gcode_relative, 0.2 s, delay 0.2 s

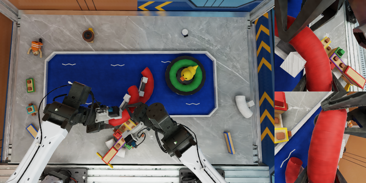R 298 9 144, 31 70 -65, 45 49 75, 40. L 254 85 143, -20 -66 -73, -95 -6 32, 41. Camera 301 -10 860, 10 -1 -100, 1 -100 1

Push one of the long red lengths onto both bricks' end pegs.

T1 G91 G1 X-0.8 Y0.1 Z0.4 A0.0 B0.0 C0.0 S0.0
T2 G91 G1 X0.3 Y0.4 Z0.3 A-0.1 B0.0 C0.2 S63.6
